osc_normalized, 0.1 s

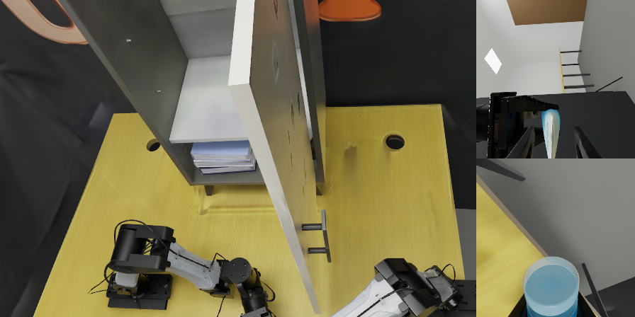R -220 -87 157, 1 -2 -100, -79 61 -2, 40. L -173 -18 150, -93 -35 0, 2 -5 -100, 41. Camera -266 -185 1102, 52 24 -82, 8 -97 -23

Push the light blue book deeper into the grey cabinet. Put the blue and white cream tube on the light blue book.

[0.000, 0.000, 0.000, 0.000, 0.000, 0.000, 1.00, 0.004, 0.002, 0.000, 0.000, 0.000, 0.000, 0.15]
